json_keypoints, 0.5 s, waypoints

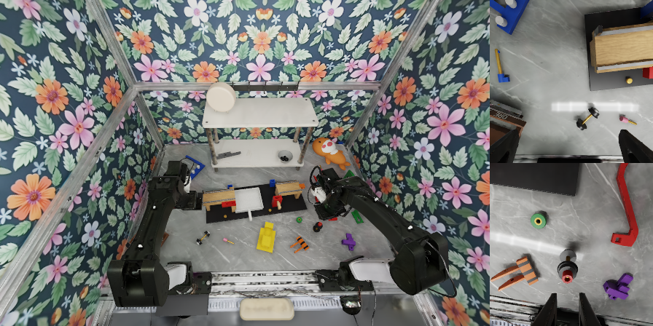R 216 -246 133, 5 0 -100, 26 -97 2, 22. L 249 304 181, 24 0 -97, 0 -100 0, 95. Camera -125 84 908, 63 -1 -78, -2 -100 0
{"right": {"points": [209.3, -245.5, 252.5, 210.3, -225.5, 132.4, 221.1, -265.7, 133.0]}, "left": {"points": [220.7, 303.3, 297.1, 249.3, 246.5, 180.3, 249.2, 361.1, 180.8]}}

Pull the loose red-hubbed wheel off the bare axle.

{"right": {"points": [205.1, -245.6, 243.4, 199.5, -227.0, 123.2, 210.3, -266.4, 123.6]}, "left": {"points": [221.0, 303.3, 297.2, 249.8, 246.5, 180.5, 249.7, 361.1, 180.9]}}
